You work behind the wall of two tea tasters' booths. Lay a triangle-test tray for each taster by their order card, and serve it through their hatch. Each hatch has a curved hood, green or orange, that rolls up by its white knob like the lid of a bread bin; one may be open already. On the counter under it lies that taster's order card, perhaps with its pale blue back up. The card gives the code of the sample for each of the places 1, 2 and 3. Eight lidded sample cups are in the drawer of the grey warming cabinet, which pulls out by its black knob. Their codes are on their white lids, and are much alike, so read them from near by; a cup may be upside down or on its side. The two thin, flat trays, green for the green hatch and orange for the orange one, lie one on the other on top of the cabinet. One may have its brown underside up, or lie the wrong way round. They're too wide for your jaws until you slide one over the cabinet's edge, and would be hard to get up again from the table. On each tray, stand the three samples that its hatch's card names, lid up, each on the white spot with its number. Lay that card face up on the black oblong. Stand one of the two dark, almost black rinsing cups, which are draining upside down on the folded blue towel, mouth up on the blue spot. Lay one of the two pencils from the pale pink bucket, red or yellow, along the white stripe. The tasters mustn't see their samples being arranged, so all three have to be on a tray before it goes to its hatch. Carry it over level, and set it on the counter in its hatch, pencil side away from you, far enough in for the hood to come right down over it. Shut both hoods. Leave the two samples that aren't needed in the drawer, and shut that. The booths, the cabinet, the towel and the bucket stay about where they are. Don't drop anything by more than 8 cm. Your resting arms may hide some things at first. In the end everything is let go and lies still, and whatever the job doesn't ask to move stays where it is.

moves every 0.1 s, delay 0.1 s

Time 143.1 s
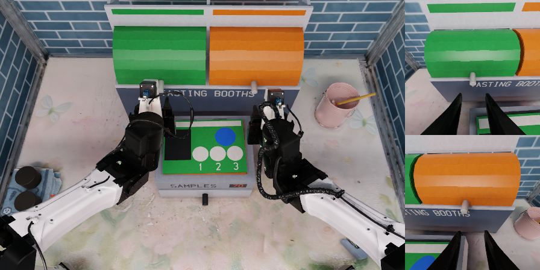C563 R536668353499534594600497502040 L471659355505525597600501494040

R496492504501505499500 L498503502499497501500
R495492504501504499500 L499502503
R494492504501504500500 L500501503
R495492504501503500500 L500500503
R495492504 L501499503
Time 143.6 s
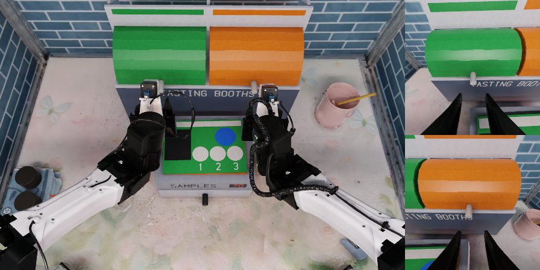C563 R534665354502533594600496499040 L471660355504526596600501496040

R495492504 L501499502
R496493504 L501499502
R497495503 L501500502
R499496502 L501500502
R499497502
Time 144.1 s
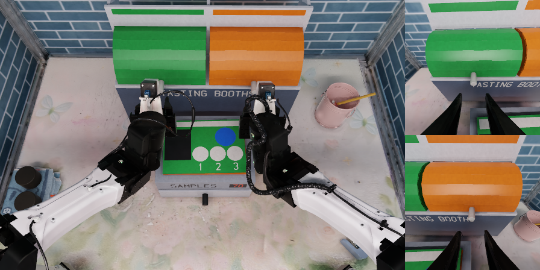C563 R532664355503533594600495499040 L470660355503526596600501497040

R499496502
R499496502
R499497502
R500498501
hold
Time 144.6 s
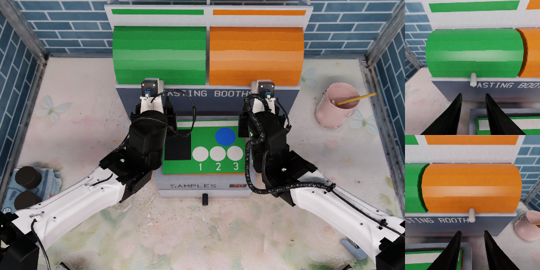C563 R532663355504533594600496497040 L471660355502526596600501498040

hold
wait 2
R499500505501499501500 L501500505500501499500
R498500509502499501500 L501500509501502499500
R498502517503499502500 L501503517
R497501522503499502500 L501504520502502499500
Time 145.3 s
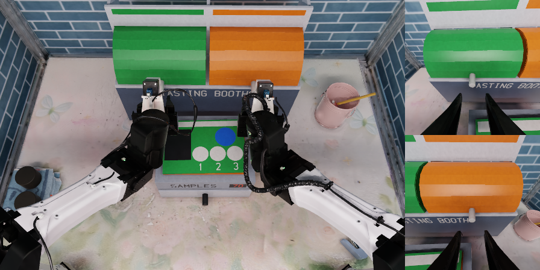C563 R532665356505533594600495497040 L472660356503527596600501497040

R498498522504499502500 L499502522503502498500
R499496520504499502500 L498499519503502498500
R499495516504498502500 L499496516503502499500
R500496514503498501500 L499494515503502499500
R500497512503498501500 L499496513503502499500
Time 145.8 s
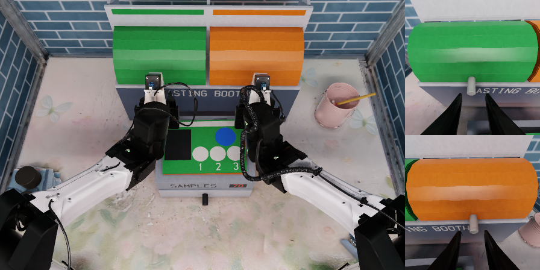C563 R532667363505533594600497496040 L472664363503528596600501497040

R499498512502498501500 L498498513
R499498511502498501500 L498499512
R500498510 L498497511
R501498509 L498496510502500500500
R501497507 L498495507
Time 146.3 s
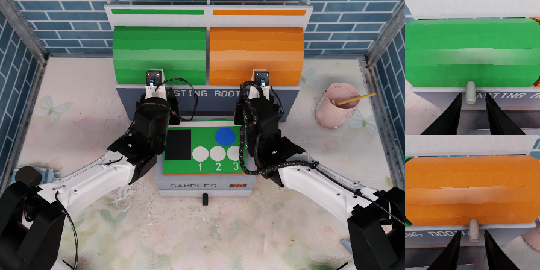C563 R531668366505533594600497496040 L472665366503528596600501496040

R500496506 L498495506
R500495504 L497497504
R500495504 L496497503
R500495504 L496497503
R500495504 L496498503
R500496503 L497498503
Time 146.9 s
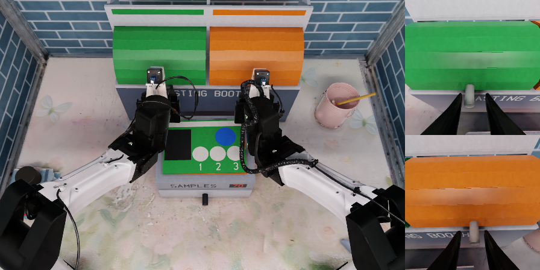C563 R532668367504533594600497496040 L472665367503527596600500496040

R500497502 L498498502
hold
hold
hold
hold
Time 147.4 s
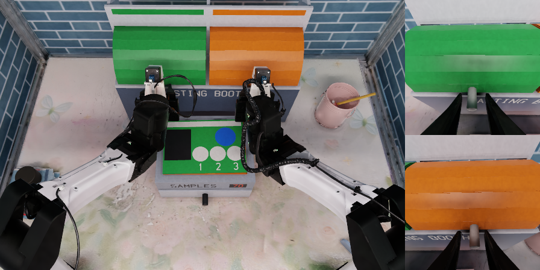C563 R531667368503531595600498498040 L471664368503526597600501497040

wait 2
R501501500500501499495 L500502500500501500495
R501501500500501499495 L499502500500500500495
R500501500500501499494 L499502500500500500494
R501500499500501500494 L500503499499500500494
R501499499500501500494 L500503499499500500494
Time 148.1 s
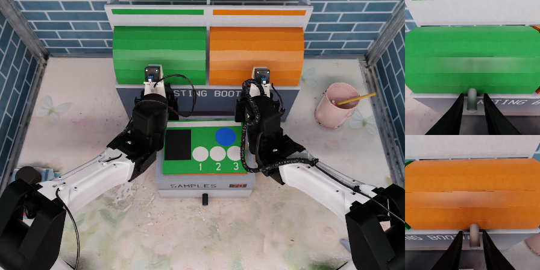C563 R531667368503531595600497498033 L471663368503525597600500497033

R501499499500501500494 L500503499499500500494
R500499499500500500494 L500503499499500500494
R500499499500500500494 L500503499499500500494
R500499500500500500494 L500503499499500500494
R500499500500500500494 L500503499499500500494
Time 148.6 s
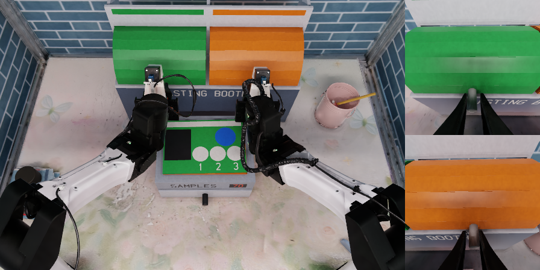C563 R532667368504531595600497497022 L471663368503525597600500497022

R500499500500500500494 L500502499499500500494
R500499500500500500494 L501502499499501500494
R499499500500499500494 L502502498499501500494
R498499500500499501494 L503502498499501500495
R498499500500499501495 L503502498499501500495
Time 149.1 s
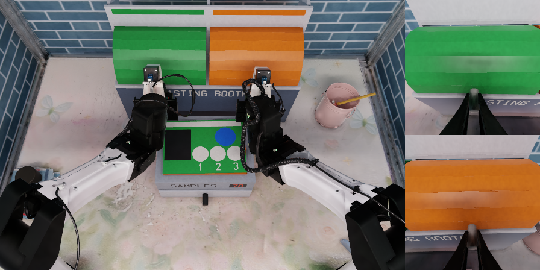C563 R532667368505531595600497496015 L470663368502525597600500498015

R498499499500499500495 L501502499499501500495
R498499500500499500507 L501502499499501500507
hold
R500498499498499500500 L501500499498501501500
R500496499497499499500 L500498498497501501500
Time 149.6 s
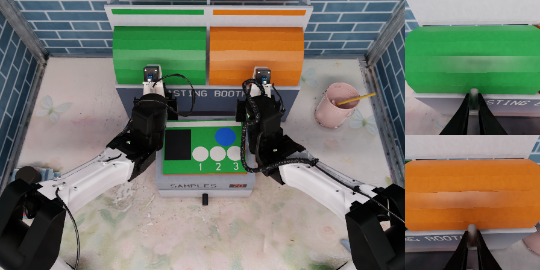C563 R532667368505531595600497496015 L470663368502525597600500498015

R500490499494499498500 L499492498495501502500
R500486498493499497500 L499486498493501503500
R501479500492499497500 L500477500492501503500
R501473501492499498500 L500469502492501503500
R501466506493499498500 L499461507494501503500
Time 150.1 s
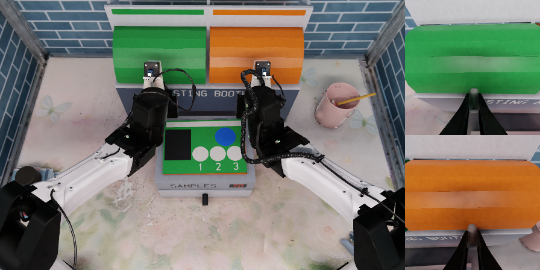C563 R532665368506538592600495496015 L470662368502531595600501498015

R500461509494499500500 L500454511496502502500
R501454518497500501500 L501446520
R501452524499500502500 L501437528504501499500
R499454532501501503500 L502436539507500498500
R499460537501501503500 L502438548510500496500
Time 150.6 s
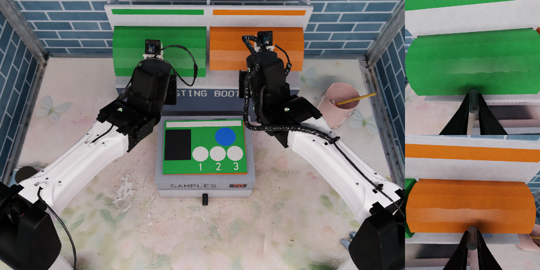C563 R532652374504550587600493499015 L471653372501546589600505496015

R499472536 L502454547509500496500
R498484530500501502500 L502472539506501498500
R499492523 L502486529503501500500
R499498517 L503492520
R499500515499500500500 L503496517
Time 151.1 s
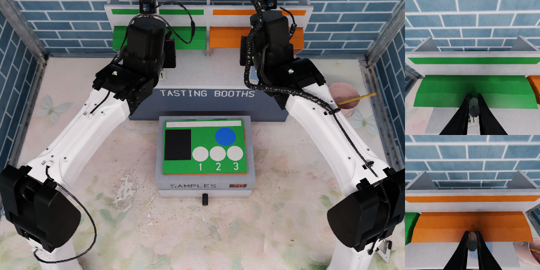C563 R533642386504550587600496498015 L471639387502540592600501497015

R499502514 L503498516
R498502515 L503499516
R498503514 L503500516500501500500
R498504513 L503501514
R498503513 L503500514
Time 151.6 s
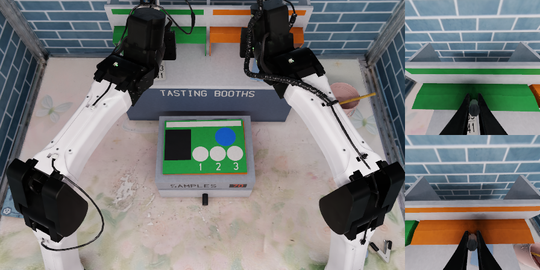C563 R533641390503551586600497498015 L471638391502539592600501498015

R497502513501500500500 L503500512501501500500
R497503510 L503501510
R497504508 L503501508
R498504506 L503501507
R498504506 L503501507
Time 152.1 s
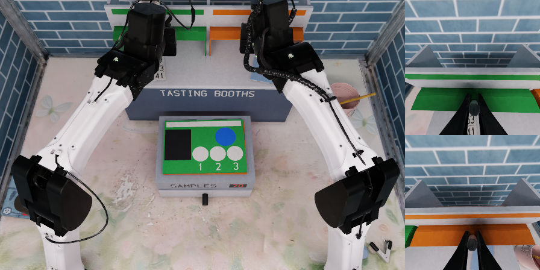C563 R533640392504551586600497498015 L471637393502540592600501498015

R498504506 L503501507
R498504506 L503501507
R498504505 L503502506
R498504505 L503502504
R498504504 L503502502
R499505503 L503503501
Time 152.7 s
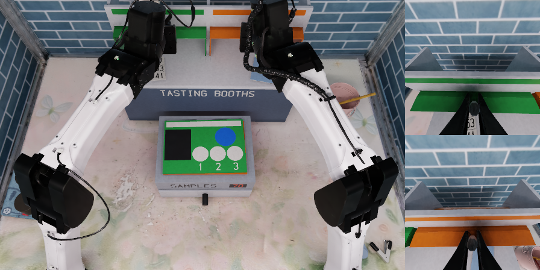C563 R533640394504550587600497498015 L471637394502538592600501498015

R500505501 L502502500
R500505500 L501503500
R500506500 L500503500
R500505499 L501503499
R500505499 L500503499
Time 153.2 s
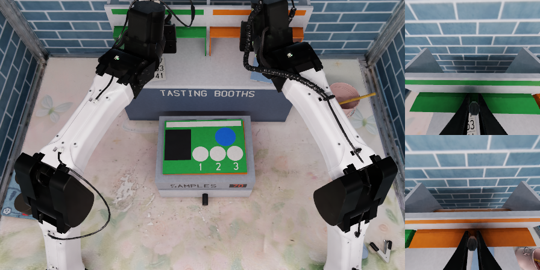C563 R533640394504549587600497498015 L471637395502538593600500497015

R500505499 L501503499
R500505499 L501503499
R500505499 L500503499
R500505499 L501503499
R500505499 L501503499
R500505498 L500503499
R500505498 L500503499
R500505498 L500502499
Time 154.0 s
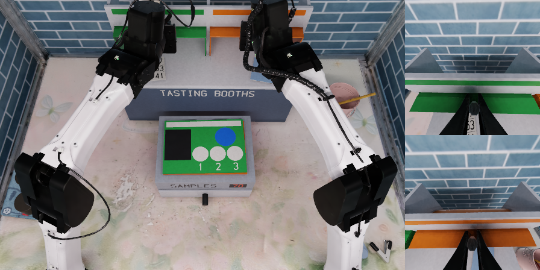C563 R533640395504549587600497497015 L471637395502538593600500497015

R500505498 L500503499
R500505498 L500503499
R500505498498500500530 L501503499499500500540
R501505498498500500530 L500502499499500500540
R501500498499500500517 L497497499501499501540
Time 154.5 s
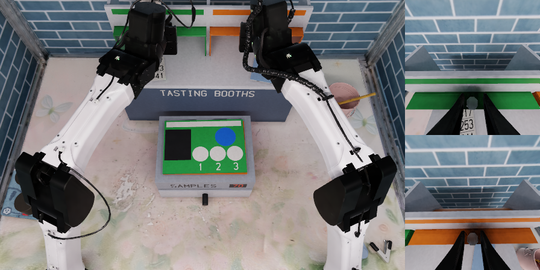C563 R533643394504551586600497498035 L472639395504540592600500495043

R501490499 L494489499503497500540
R501488499 L493489499503497500531
R501488499 L492489499502496500511
R501488499 L492489499502496500500
R501488499 L492490499502496500500
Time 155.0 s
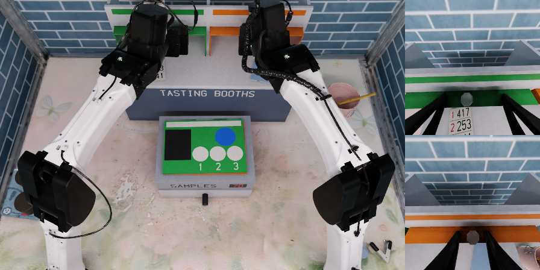C563 R533644394504552585600496498044 L474640395506540591600500493093

R501489500 L493490499502497500500
R501487498502501500500 L495488497
R502487496501501500500 L496486495501499500500
R501484490 L498481489
R501484484 L498475484500499500500
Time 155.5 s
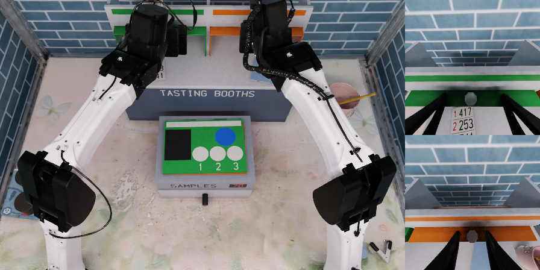C563 R533641394504551586600497498044 L472641395503541591600501496093

R499480472 L498468474502500500500
R499471461503501501500 L500461466505500499500
R502470464504502501500 L502461469507501498500
R501476466503503501500 L502466479507501497500
R500486470501504501500 L501476491506501497500
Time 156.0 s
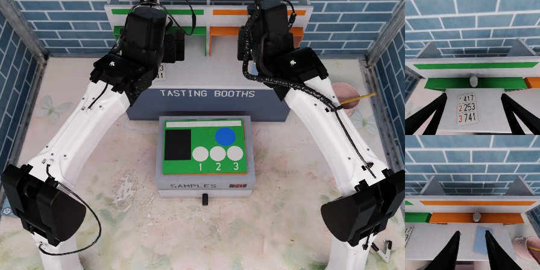C563 R530637384502553585600497500044 L471636386502543590600503497093

R497500465497504499500 L501488497504500498500
R494503460496504498500 L501492498503500499500
R494499456497504499500 L501488498504500499500
R496495454497504499500 L502486498504501498500
R498494454498504499500 L502486498504501498500
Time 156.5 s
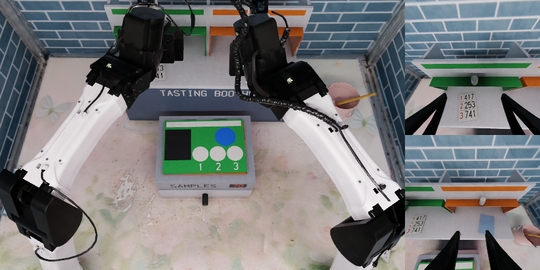C563 R525634370502555584600497500044 L471634384501542591600502497093

R498495455498505499500 L503486497504501498500
R498501455497505499500 L503486497504501498500
R497505456497505499500 L503486498504501498500
R498509457497505499500 L502486498504501498500
R498511459498505500500 L501489500504501499500
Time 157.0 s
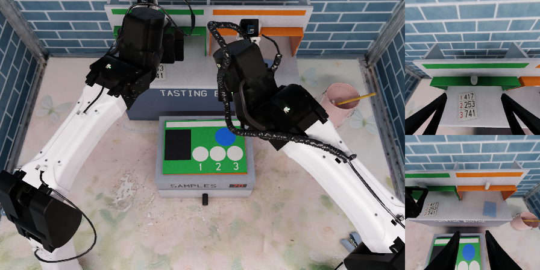C563 R518633352501557582600498500044 L471633383502541591600502497093

R499514461498505500500 L501493501
R499516463499505501500 L502498501
R499520465499505501500 L502501501
R498523467499505501500 L501503501
R498525470499505501500 L501503501
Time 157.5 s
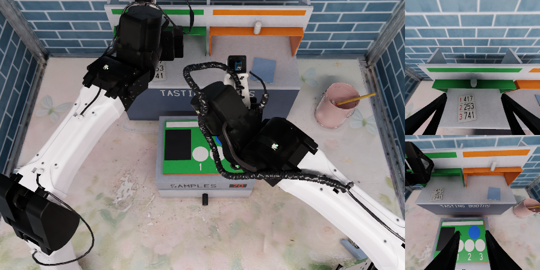C563 R512639337500561579600499500044 L471630383503538592600500497093

R499527472500504501500 L501502501
R500529474500504501500 L500502501
R499529476501504502500 L500502500
R497527478501504503500 L501502500
R496528479501504503500 L500502501
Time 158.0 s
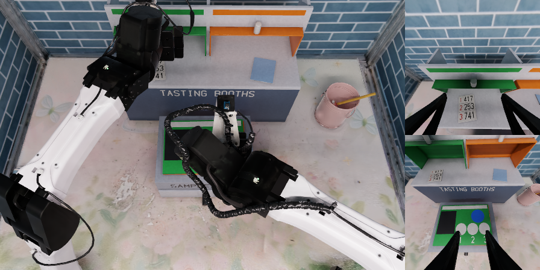C563 R508653324500565576600499501044 L471630383503538592600501497093

R497529480501504503500 L500502501
R497530480502504503500 L500502500
R498531480502504503500 L500502500
R497531480502504503500 L500502500
R497531480501504503500 L500502500
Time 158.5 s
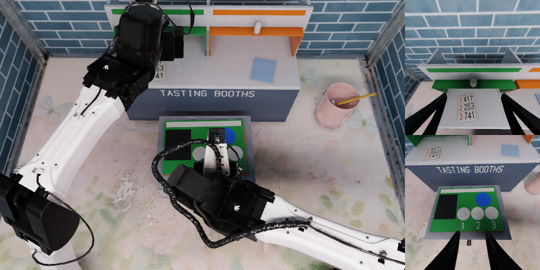C563 R504668314499568573600500501044 L471630383503538592600501496093

R497533480501504502500 L500502500
R498536481501504500500 L500502500
R498541481500503498500 L500502500
R501534487500503498500 L500502500
R502534486501503498500 L500502500
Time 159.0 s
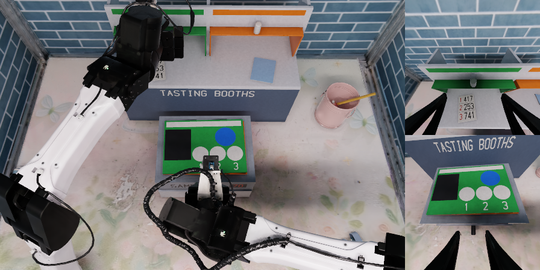C563 R501680305498571571600502501044 L471630383503538592600501496093

R501532486501503498500
R501532486501502497500
R503529489501502496500
R505524492501502497500
R506521493502502497500
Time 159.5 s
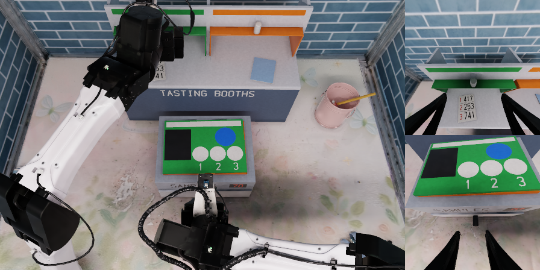C563 R498691299498573569600502501044 L471630383503538592600501496093

R506520494502502496500
R507518495502502496500
R508516497502502495500
R509515497502501495500
R509515497502501495500
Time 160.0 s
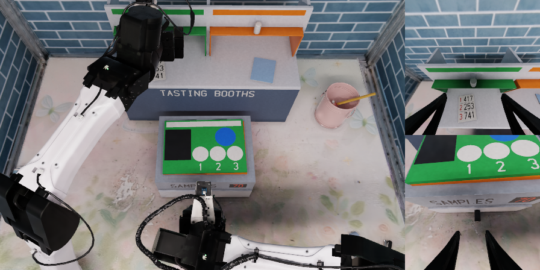C563 R497695296498573568600503500044 L471630383503538592600501496093

R510514497502501494500
R511514498502500494500
R511512499502500494500
R511510500502500494500
R510508501502500494500
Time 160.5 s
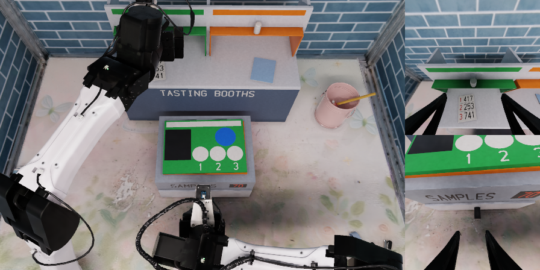C563 R497698295498574568600502500044 L471630383503538592600501496093

R510508501502501494500
R510508501502500494500
R510508501502500495500
R509506501502500495500
R506503501502500496500
R503500501502500498500
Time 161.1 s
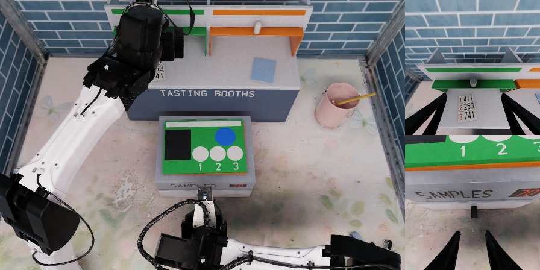C563 R499700294501574568600499500044 L471630383503538592600501496093

R502499501
hold
hold
hold
hold
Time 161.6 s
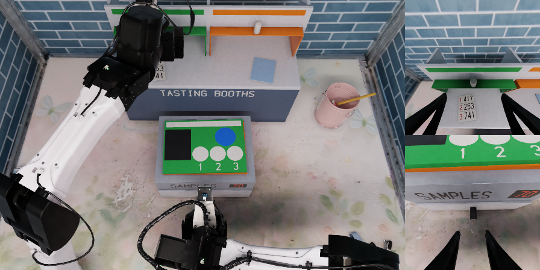C563 R499700295502572569600498500044 L471630383503538592600501496093

R498502504500500501496
R496504508501499502500
R496511515
R496515519
R496515520
R495513516
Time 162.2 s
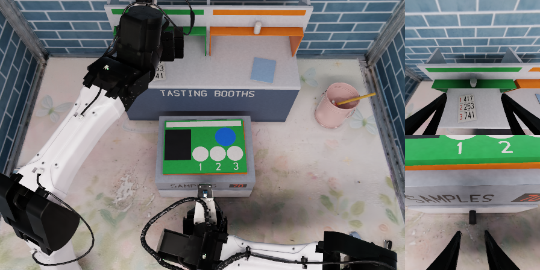C563 R500703298502572570600497501041 L471630383503538592600501496093

R494510512
R495510510499499502500
R495510509
R496510508
R496509507
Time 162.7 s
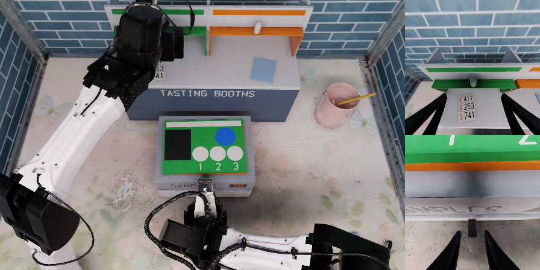C563 R500706303502571571600497501041 L471630383503538592600501496093

R498509505498500501500
R498509504
R498507502
R498506501
R498504501
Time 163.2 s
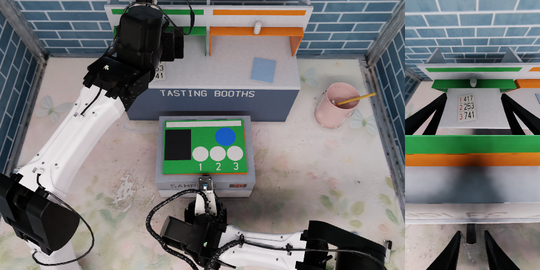C563 R500708304503570571600496500041 L471630383503538592600501496093

R498504501
R498504501
R497504501
R497503501
R498503500
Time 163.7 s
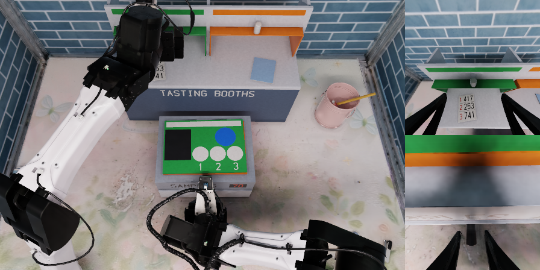C563 R500709305502571570600497500041 L471630383503538592600501496093

R498501500
hold
hold
hold
hold
